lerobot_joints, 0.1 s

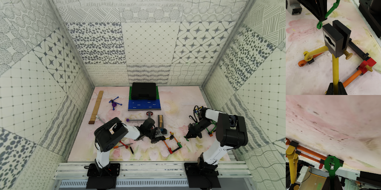R joints -12 101 53 -70 -31 14, 189 -258 52, -30 59 -75, -62 -72 -31, 6. L joints -52 110 46 24 39 27, 181 -93 48, -13 -86 -50, -99 13 4, 7. Camera -99 53 877, 64 0 -77, -1 -100 -1
{"right_j1.pos": -11.8, "right_j2.pos": 100.6, "right_j3.pos": 52.8, "right_j4.pos": -70.0, "right_j5.pos": -31.2, "right_j6.pos": 14.3, "right_grip.pos": 7, "left_j1.pos": -51.8, "left_j2.pos": 109.8, "left_j3.pos": 45.5, "left_j4.pos": 24.1, "left_j5.pos": 39.0, "left_j6.pos": 27.0, "left_grip.pos": 8}

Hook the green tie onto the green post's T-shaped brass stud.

{"right_j1.pos": -12.9, "right_j2.pos": 95.3, "right_j3.pos": 47.2, "right_j4.pos": -68.9, "right_j5.pos": -36.6, "right_j6.pos": 32.9, "right_grip.pos": 0, "left_j1.pos": -51.8, "left_j2.pos": 109.8, "left_j3.pos": 45.5, "left_j4.pos": 24.1, "left_j5.pos": 39.0, "left_j6.pos": 27.0, "left_grip.pos": 0}
